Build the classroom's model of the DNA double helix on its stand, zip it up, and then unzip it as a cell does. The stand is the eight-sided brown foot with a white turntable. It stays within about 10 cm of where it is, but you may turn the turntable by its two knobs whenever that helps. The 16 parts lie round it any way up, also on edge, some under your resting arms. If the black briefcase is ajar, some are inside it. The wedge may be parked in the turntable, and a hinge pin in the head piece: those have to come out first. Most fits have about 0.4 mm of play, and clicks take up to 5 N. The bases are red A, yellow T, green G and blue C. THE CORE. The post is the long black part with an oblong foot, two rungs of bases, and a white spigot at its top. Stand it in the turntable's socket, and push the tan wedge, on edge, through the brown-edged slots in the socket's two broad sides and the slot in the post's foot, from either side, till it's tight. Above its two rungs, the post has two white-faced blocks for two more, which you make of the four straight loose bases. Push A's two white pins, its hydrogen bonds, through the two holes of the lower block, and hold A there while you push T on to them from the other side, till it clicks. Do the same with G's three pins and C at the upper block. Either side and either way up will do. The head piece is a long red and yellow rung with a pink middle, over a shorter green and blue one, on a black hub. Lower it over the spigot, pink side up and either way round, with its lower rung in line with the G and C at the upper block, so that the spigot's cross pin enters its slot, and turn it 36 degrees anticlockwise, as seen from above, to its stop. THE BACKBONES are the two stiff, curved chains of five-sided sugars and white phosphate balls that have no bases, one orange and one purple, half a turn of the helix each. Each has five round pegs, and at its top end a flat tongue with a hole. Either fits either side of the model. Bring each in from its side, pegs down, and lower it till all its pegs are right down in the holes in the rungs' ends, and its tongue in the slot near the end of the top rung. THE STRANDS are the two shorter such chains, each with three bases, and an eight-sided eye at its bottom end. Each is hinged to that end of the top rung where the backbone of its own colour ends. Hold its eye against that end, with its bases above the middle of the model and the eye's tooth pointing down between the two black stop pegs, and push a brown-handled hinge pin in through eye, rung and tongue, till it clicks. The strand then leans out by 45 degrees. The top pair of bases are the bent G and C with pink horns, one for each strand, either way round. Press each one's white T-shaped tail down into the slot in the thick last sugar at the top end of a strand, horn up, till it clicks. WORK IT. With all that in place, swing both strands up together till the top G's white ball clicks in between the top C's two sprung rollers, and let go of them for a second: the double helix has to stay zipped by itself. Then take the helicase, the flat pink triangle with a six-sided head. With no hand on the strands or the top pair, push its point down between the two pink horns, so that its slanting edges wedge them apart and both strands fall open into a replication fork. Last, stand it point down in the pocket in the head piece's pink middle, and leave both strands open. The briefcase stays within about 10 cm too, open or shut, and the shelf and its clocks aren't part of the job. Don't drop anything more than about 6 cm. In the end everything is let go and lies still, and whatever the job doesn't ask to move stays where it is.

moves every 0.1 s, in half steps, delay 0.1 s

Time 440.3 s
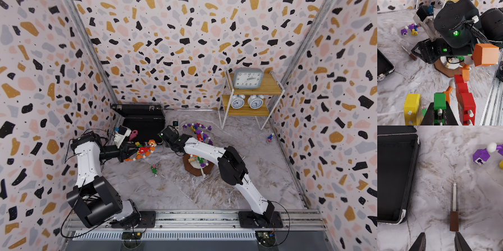C551 R481699387488572569599511506030 L446660347579544543560462429011

R513522494504508488500
R518526488504508488500
R522530485502508486500
R525538481500506484500
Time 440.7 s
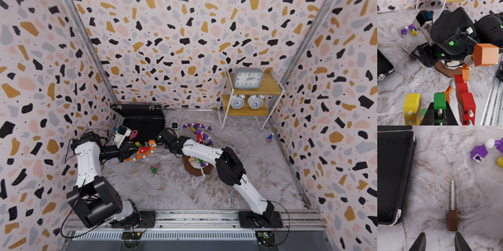C551 R482702386493571570600507504030 L446660347579544543560462429011

R520530487500506486500
R522530487500504488500
R522528487500504488500
R524530485498504488500
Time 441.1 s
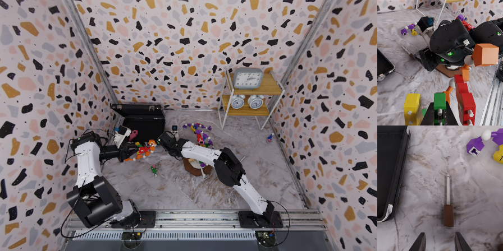C551 R483705385496571570600504502030 L446660347579544543560462429011

R520522487499504490500
R520520487499504490500
R522522487500504488500
R518516490499504490500
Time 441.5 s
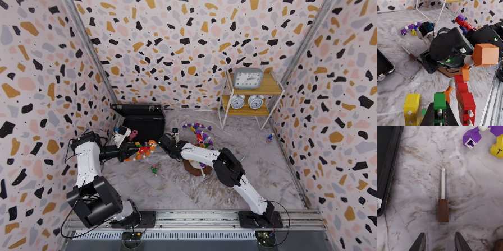C551 R485707383499571570600500502030 L446660347579544543560462429011

R517512492501504492500
R515512492499502494500
R515512494499502494500
R513508494499502494500
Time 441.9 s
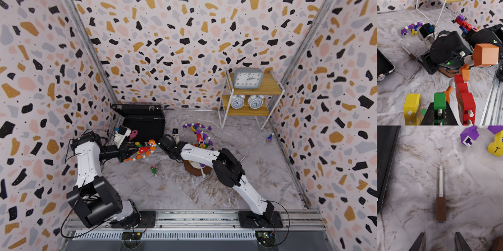C551 R485708383500571570600499501030 L446660347579544543560462429011

R511506495
R511506495
R511506495
R509504495
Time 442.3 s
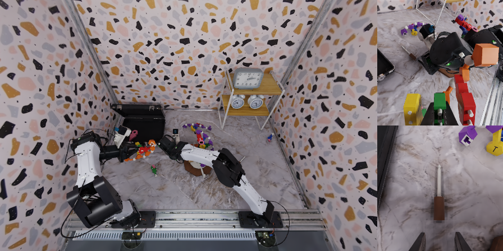C551 R486709382502571570600498500030 L446660347579544543560462429011

R505500497
hold
hold
R498496500
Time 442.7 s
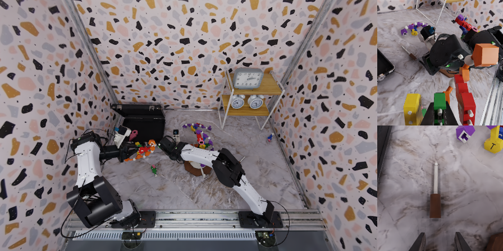C551 R487710382503571570600496500030 L446660347579544543560462429011

R498496502
R498496502
R498496502
R498496502
R498496502
R498496502
R491506517503498505500
R486516528505498507500
R482522538505496509500
R484526530503496507500
R492530529
